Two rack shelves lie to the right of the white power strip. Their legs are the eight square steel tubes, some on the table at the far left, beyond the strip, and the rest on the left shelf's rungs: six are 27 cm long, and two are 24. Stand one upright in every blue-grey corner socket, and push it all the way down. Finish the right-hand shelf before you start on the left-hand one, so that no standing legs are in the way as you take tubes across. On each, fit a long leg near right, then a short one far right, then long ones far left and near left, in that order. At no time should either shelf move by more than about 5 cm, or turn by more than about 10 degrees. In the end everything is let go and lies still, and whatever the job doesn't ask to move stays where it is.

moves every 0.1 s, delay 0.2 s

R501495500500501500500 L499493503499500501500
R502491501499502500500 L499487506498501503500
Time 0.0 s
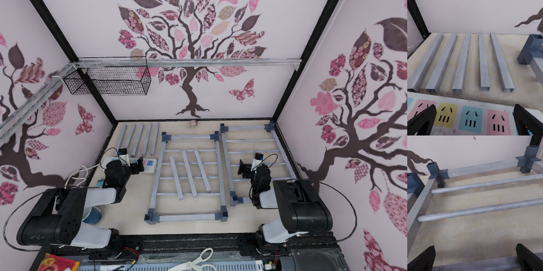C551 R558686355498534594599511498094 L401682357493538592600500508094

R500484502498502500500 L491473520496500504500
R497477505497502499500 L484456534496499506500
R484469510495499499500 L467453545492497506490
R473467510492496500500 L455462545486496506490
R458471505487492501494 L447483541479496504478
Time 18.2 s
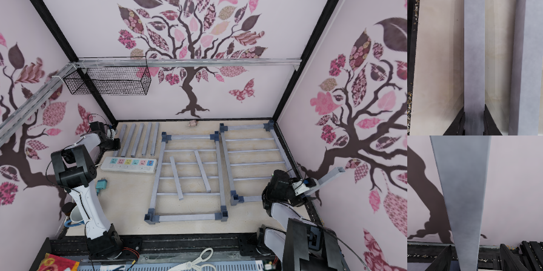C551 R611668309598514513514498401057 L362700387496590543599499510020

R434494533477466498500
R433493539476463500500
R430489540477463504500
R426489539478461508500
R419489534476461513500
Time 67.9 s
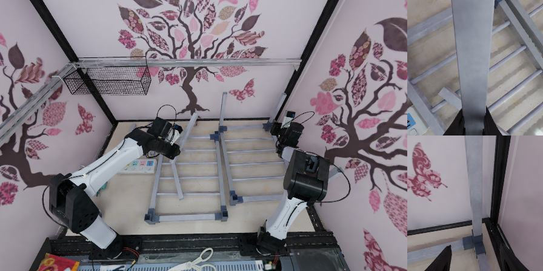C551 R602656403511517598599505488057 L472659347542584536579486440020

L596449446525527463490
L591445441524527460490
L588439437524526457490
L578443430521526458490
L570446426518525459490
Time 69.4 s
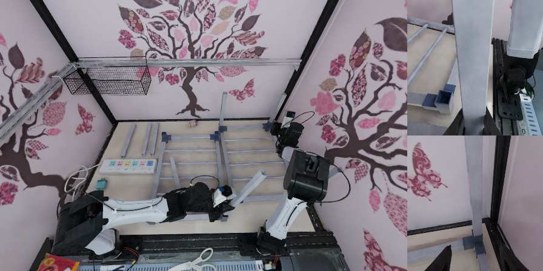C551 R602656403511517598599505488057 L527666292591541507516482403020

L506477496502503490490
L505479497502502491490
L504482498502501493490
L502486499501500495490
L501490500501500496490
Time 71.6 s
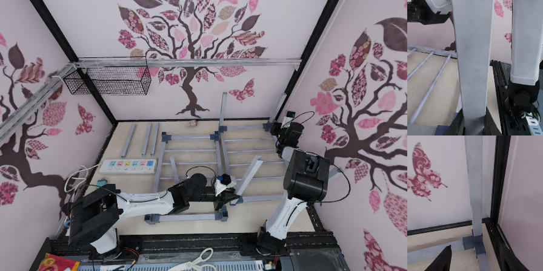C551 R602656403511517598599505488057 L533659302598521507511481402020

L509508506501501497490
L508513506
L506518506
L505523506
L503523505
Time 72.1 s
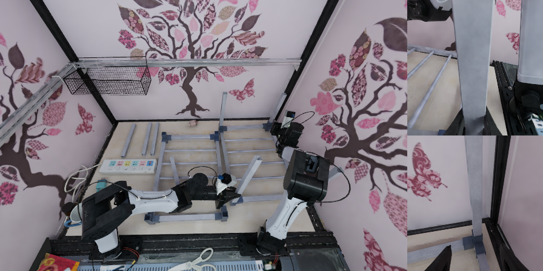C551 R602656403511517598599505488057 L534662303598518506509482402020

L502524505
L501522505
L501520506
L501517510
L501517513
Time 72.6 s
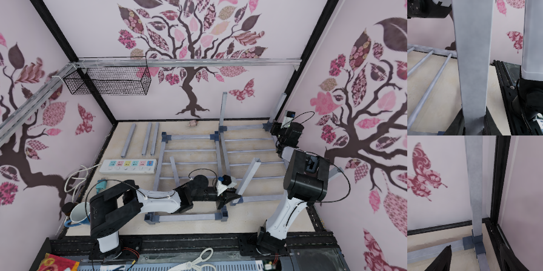C551 R602656403511517598599505488057 L535665304598517506508483402020

L501517516
L502516517
L503512513
L504513510
L504513507
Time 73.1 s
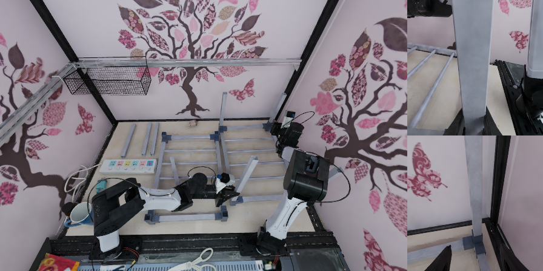C551 R602656403511517598599505488057 L534666307598516506509482402020

L505513506
L505513506
L505513506
L503513505
L500512504
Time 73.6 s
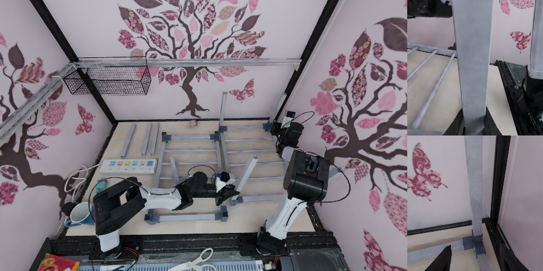C551 R602656403511517598599505488057 L535666308599516505508482402020

L499511504499499503490
L498511504499498503490
L498511504499498503490
L498511504499498503490
L498511503499498503490
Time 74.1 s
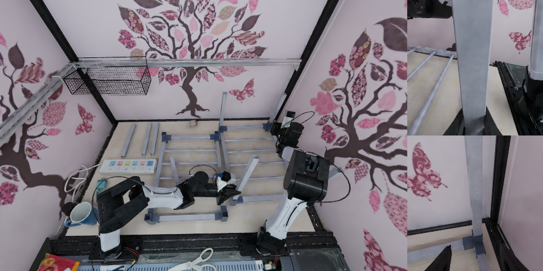C551 R602656403511517598599505488057 L536666308599515504507482402020

L498510503499498503490
L498510503499498504490
L498510502499498504490
L498510502499498504490
L498510502499498503490
L498510502499499503490
L498510502499499503490
L498510502499499503490
L498509502499499503490
L498509502499499503490
L498509502499499503490
L498509502499499503490
L498509502499499503490
L498509502499499503490
L498509502499499503490
L502509502499499503490
L506510503499499503490
L507510503499499503490
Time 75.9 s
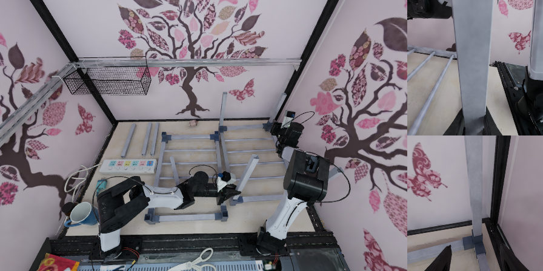C551 R602656403511517598599505488057 L536666308599514504506482402020

L508504502
L505504500502499499490
L504505499503499498490
L501505496506499495490
L499505494509499493490
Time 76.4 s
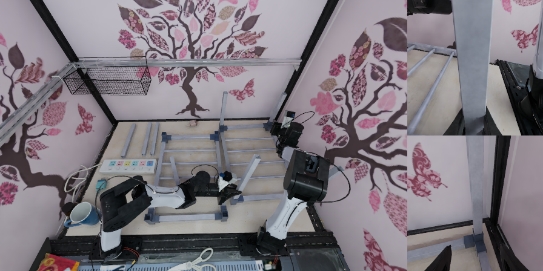C551 R602656403511517598599505488057 L537668309599516505507482402020

L496505491512499491490
L495505488513500491490
L494506488512500491490
L494503488511501491490
L495501488508502491490
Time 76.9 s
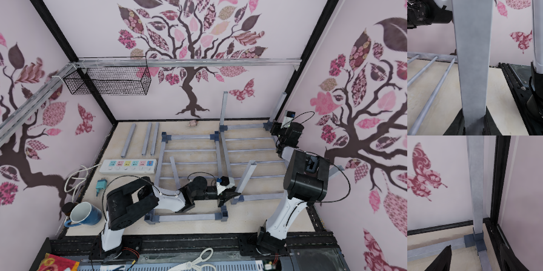C551 R602656403511517598599505488057 L536671307599507508509494401020

L496499488506502492490
L497503488503502495490
L499507489502503497490
L499507489500503499490
L500507490499503500490
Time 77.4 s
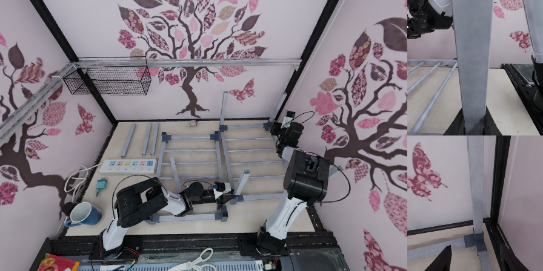C551 R602656403511517598599505488057 L535673307600498510510501400020

L500508490499503502490
L500507490499503502490
L500508490498503502490
L500508490498503502490
L500507490499503502490
L500507490498503502490
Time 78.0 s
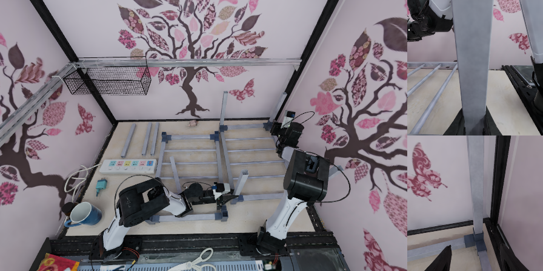C551 R602656403511517598599505488057 L535673307599497510510502401020

L500507492498503502490
L499507493498503502490
L499507494499503502490
L499506494499503502490
L499506494499503502490
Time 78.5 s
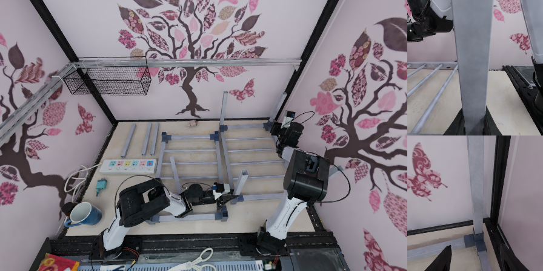C551 R602656403511517598599505488057 L534673307599496511511502401020

L499506494499503502490
L499506494499503502490
L499506494499503502490
L499506494499503502490
L499506494499503502490
L499506494499503502490
L499506494499503502490
L499502496499502501539
L500498497499501501539
L500492497500502500529
L500500500500500500500
L500500500
hold
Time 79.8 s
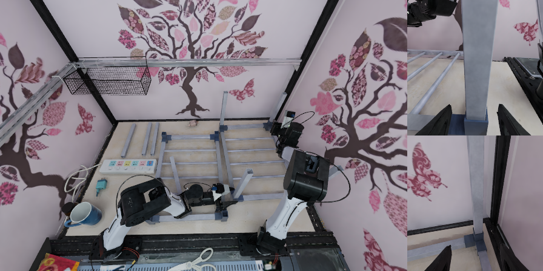C551 R602656403511517598599505488057 L533679307599504512512499401057

hold
L501499498
L501499498
L501499498
L501499498
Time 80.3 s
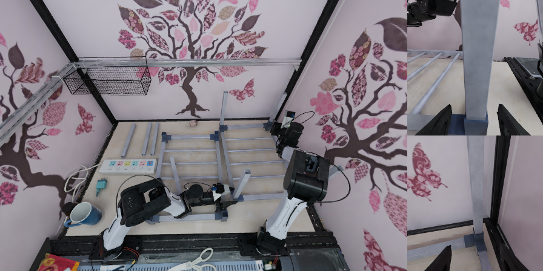C551 R602656403511517598599505488057 L533679307599504512512499401057

L501489498
L501479498
L500475498
L499473498
L498465494502504497500
L498458492503507496500
L490453494503509499500
L483447497502511499500
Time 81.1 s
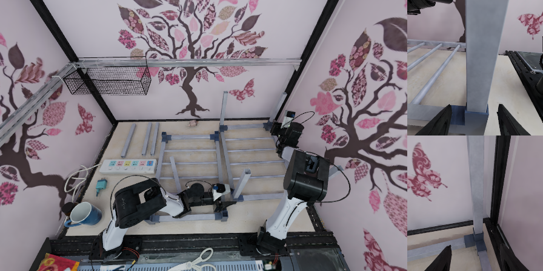C551 R602656403511517598599505488057 L531682307598516513514495401057

L468444523500504501500
L458440547499498501500
L455435571500490499500
L456434580501485498500
L462432583503484496500
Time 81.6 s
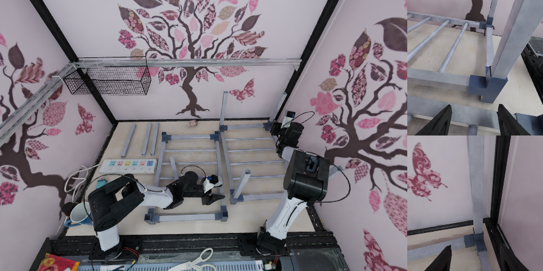C551 R602656403511517598599505488057 L514682320591538516522487403057

L465426585506483494500
L464420587509482493500
L461415589512480493500
L458415591513479493493
L455418591514478495493
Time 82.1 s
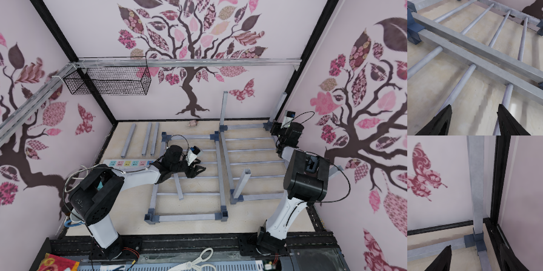C551 R602656403511517598599505488057 L491678352577552537552481417057

L451425591513477496494
L448433589512476497500
L444436587512476497500
L441436586513475497500
L437438585512473496495
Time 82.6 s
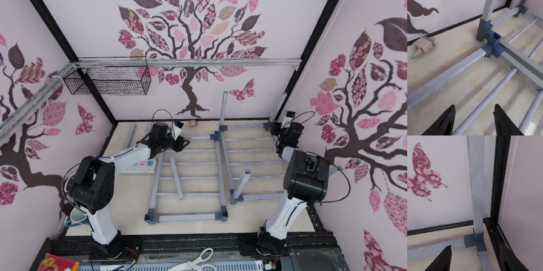C551 R602656403511517598599505488057 L467670384557557558577485438049

L435440583512472495495
L432448579511470494500
L429455576510469493500
L426467571510468497500
L424475567511468500500
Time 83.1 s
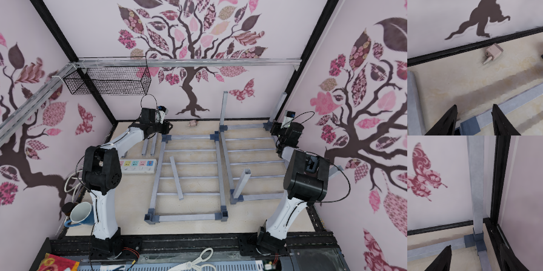C551 R602656403511517598599505488057 L438672411530564571595487472044

L440494553508473506500
L457509541505478509500
L482506528505487507500
L498497522507493504500
L506470522513496500500
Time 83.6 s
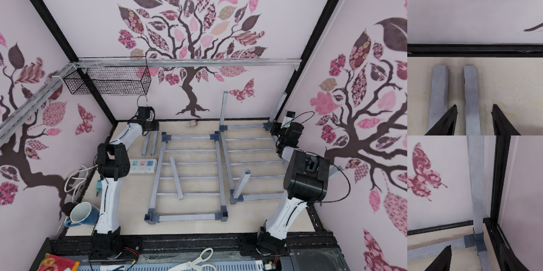C551 R602656403511517598599505488057 L413695424498577564600499504044

L500500500500500500500
L500500500500500500500
L498499501
L501498502
L501492502
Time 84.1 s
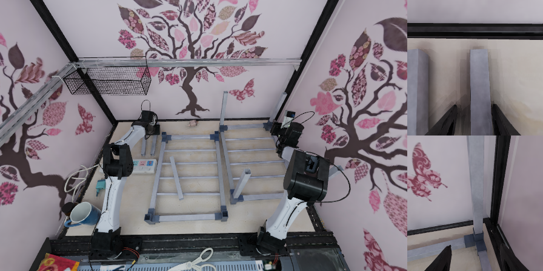C551 R602656403511517598599505488057 L413700422496579561600502505044

L501486502
L503477507504500499500
L504468511508499498500
L507458522515499497500
L509449531522498496500
L508449531521498497500
L507449531521498497500
L507450529520499496500
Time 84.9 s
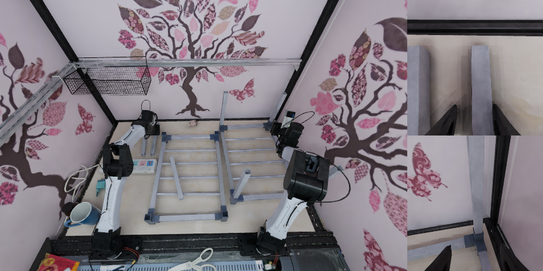C551 R602656403511517598599505488057 L413699422494580560600503506044

L508450529520499496500
L508450529520499496500
L508450529520499496500
L508451528519500496500
L507454525518500496500
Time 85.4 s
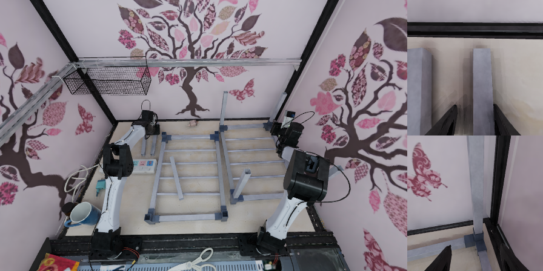C551 R602656403511517598599505488057 L413699423494578562600503507044

L505456522516500497500
L503461519513500498500
L502465514511501499500
L502472510508501499500
L501483504504501500500
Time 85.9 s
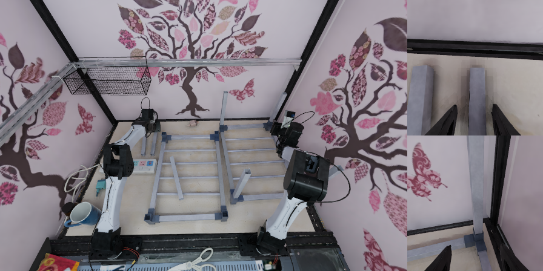C551 R602656403511517598599505488057 L414692428495571570600500508044

L500494500
L500502498
L500504498
L500504498
L500504498
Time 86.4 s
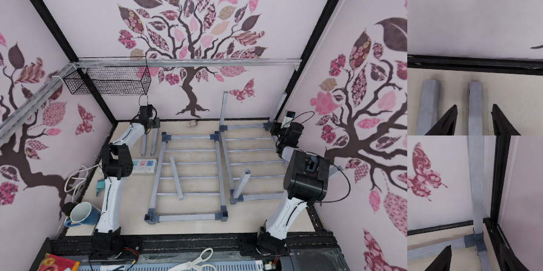C551 R602656403511517598599505488057 L414687430495568573600499508044

L500504498
L500504498
L500504498
L500504498
L500503499
L500503499
L500503499
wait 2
L500513500498500500500
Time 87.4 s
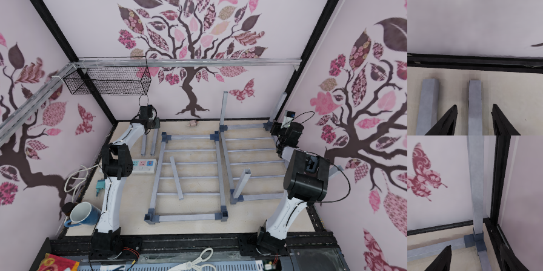C551 R602656403511517598599505488057 L414687429495568573600499507044

L500524500496499500500
L500534499494499500500
L500545498492499500500
L500549496492499500500
L499549494491499500500
L500539494493499500500
L500532495494499500500
L500530496495499500500
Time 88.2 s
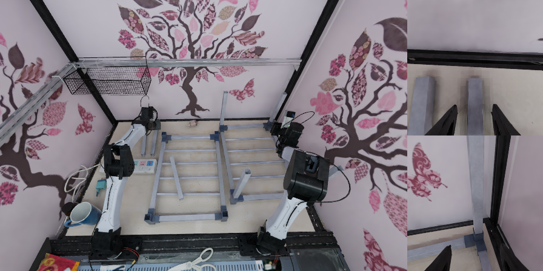C551 R602656403511517598599505488057 L414692429495570571600500507044

L500530496495499500500
L500530496495499500500
L500530496495499500500
L500528496495499500500
L500520497496500500500
L500509498
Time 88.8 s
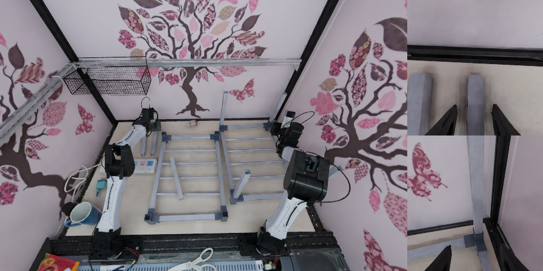C551 R602656403511517598599505488057 L414697429495573569600500507044

hold
L500500500500500500460
L500500500500500500460
L500500499500500500477
L500500500500500500481
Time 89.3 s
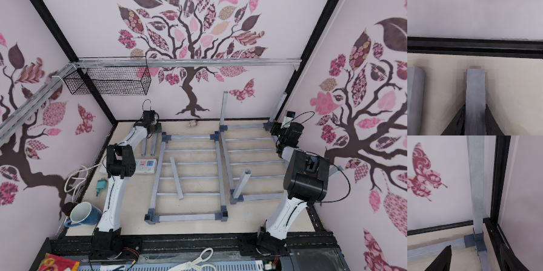C551 R602656403511517598599505488057 L414699428495573568600501507020

L500500500500500500481
L500500500500500500481
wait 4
L500491501501500500490
L500482502503500499490
L500470503505500499490
L501458504507500499490
L497441503508502507490
L493424502509503515490
L497408494507508527490
L503394488507512536490
L519391471502520541490
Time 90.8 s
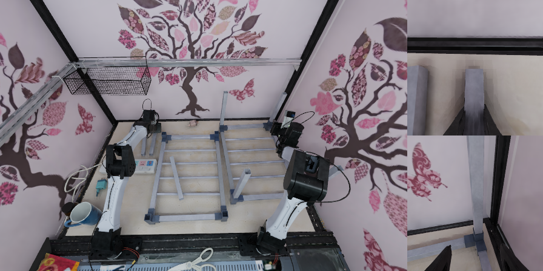C551 R602656403511517598599505488057 L414696427491574566600509504020

L531395456496525544490
L541412439489529543490
L545433428484530542490
L546456419480532541490
L544469416479533540490
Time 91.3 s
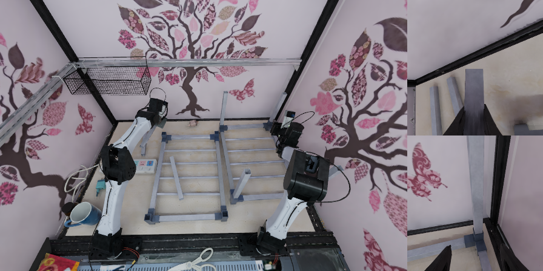C551 R602656403511517598599505488057 L432665412481572567581550470020

L543474415480534538490
L542472416482535536490
L541472417485537533490
L539473417487538532490
L538476416489540531490
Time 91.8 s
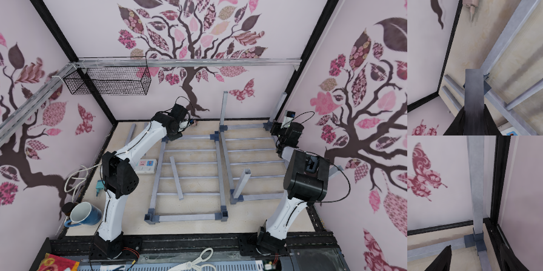C551 R602656403511517598599505488057 L459660381480580556530560426020

L538477418491541530490
L537480418493542529490
L537481419495543528490
L535483420498544526490
L535484421500545525490
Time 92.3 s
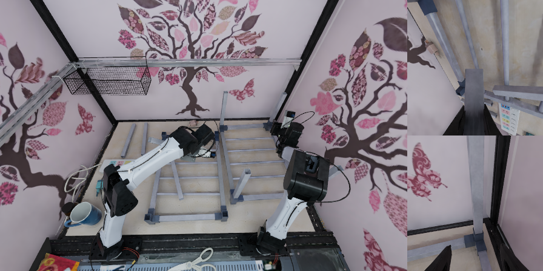C551 R602656403511517598599505488057 L483658348485583554466547419020

L535484422503545522490
L537483425505545520490
L538485426507543517490
L538486429508542515490
L531493440509535512490
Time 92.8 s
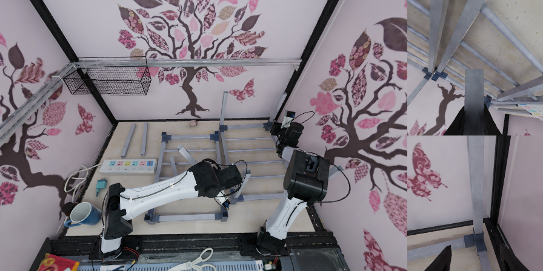C551 R602656403511517598599505488057 L506659312501582557415531456020

L527500451508529511490
L517506472508518509490
L509512487507511508490
L502507500506505506490
L498500505505502503490
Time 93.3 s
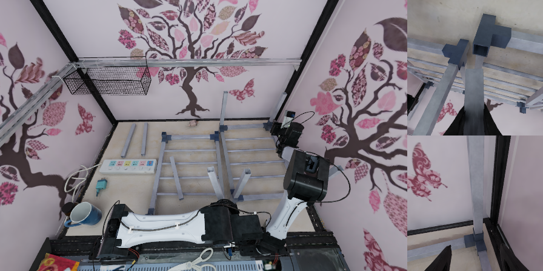C551 R602656403511517598599505488057 L518662289514581557403522493020

L495497508505501503490
L495497508505500503490
L494497508505500503490
L493497507505500503490
L494498506504500503490
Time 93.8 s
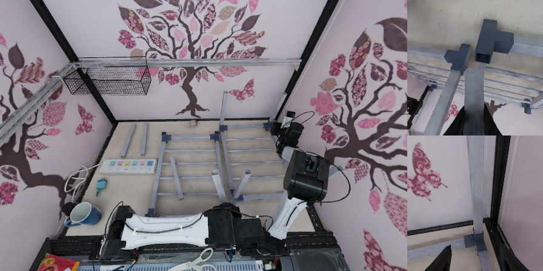C551 R602656403511517598599505488057 L519662289515580558402521495020

L495498504502500502490
L497496503
L498497501
L498497500
L499497500
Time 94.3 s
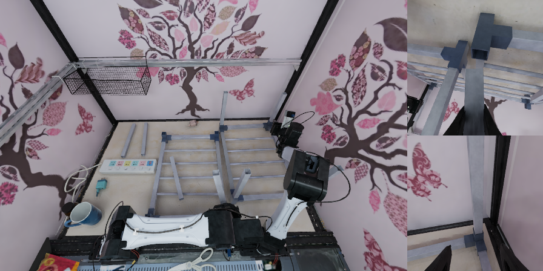C551 R602656403511517598599505488057 L518662290513579560402519496020

L500497500
L500497500
L500497500
L501497500
L501497500
L501497500
L501497500
L501497500
L503496498500499499490
L505495496500498499490
L511498496500498498490
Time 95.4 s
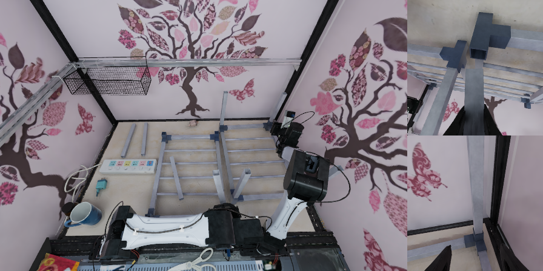C551 R602656403511517598599505488057 L518662290512579560402518496020

L516506496500498498490
L512521497
L507530497
L503530497
L502530497
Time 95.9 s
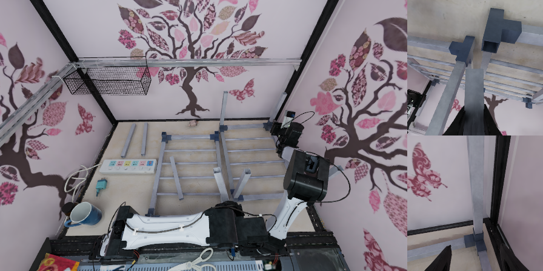C551 R602656403511517598599505488057 L521659290515578560403522495020

L503528497
L503525497
L500522497500499501490
L497519497
L494514497
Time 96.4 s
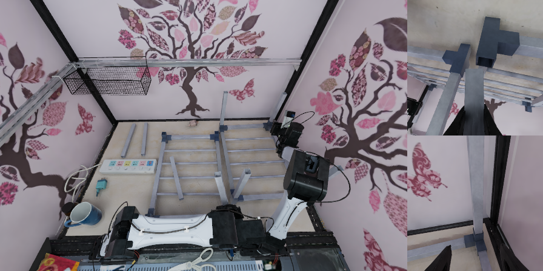C551 R602656403511517598599505488057 L520666290513579560402520495020

L491510498
L489505498
L487505498499499500490
L491505498
L494505497
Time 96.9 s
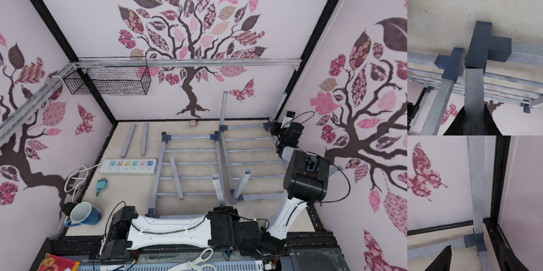C551 R602656403511517598599505488057 L517669290513578561402520495020

L495505497
L494505497
L494505497
L495505496
L495504497
L495504498
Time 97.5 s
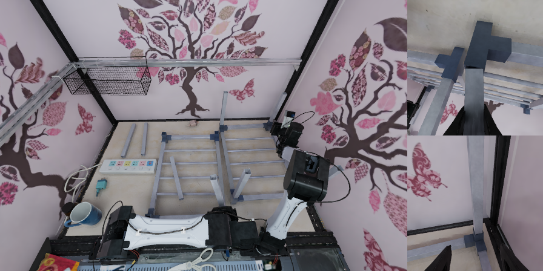C551 R602656403511517598599505488057 L517669290514578561402521495020

L495504498
L495504498
L495504498
L495504498500501503490
L495504498500501503490
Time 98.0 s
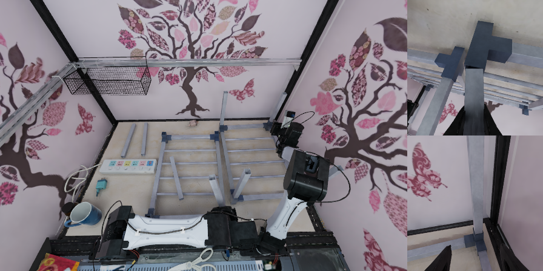C551 R602656403511517598599505488057 L517669290514578561403522493020

L496504499500501503490
L496504499500501503490
L497503499500501503490
L497503499500501503490
L497503500500501503490
L497503500500501503490
L497503499
L497503499
L497503500
L497503500
L497503500
L497503500
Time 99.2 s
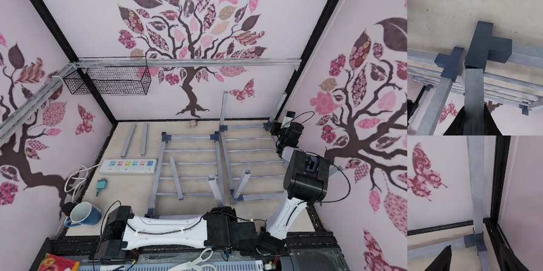C551 R602656403511517598599505488057 L517669290514578561403522494020

L497503503
L497503507
L497504509
L498505509
L498505508501499503490
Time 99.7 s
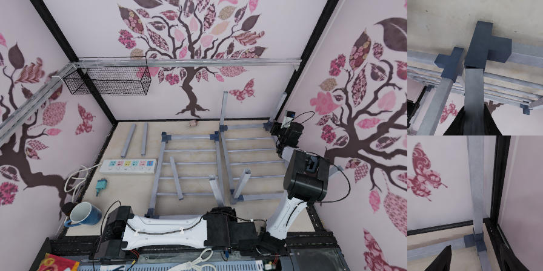C551 R602656403511517598599505488057 L517669290514578561402521496020

L498505507502498504490
L500505506505498507490
L502505504508498510490
L508503503511498510490
L511499504514497509490
